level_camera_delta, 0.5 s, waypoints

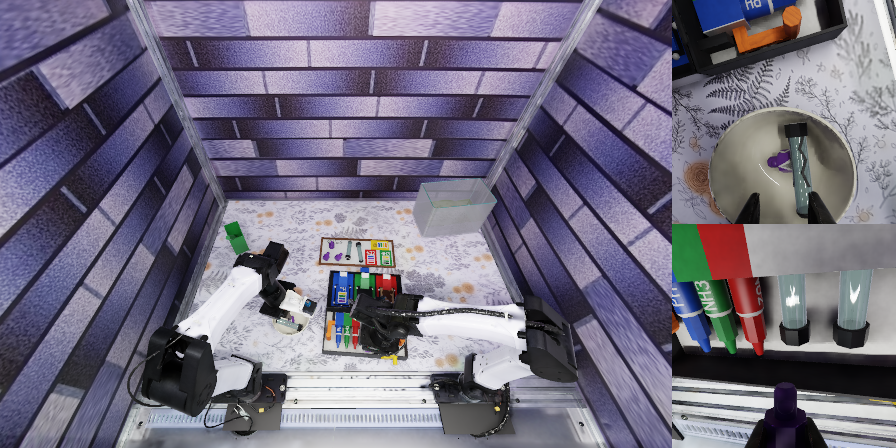R 94 805 228, -24 97 -4, 96 23 -17, 21. L -133 775 318, 29 96 -6, -35 5 -94, 30. Camera 886, 0 76 65, 100 0 0

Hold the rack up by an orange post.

R500500500500500500488 L538499478500453477501
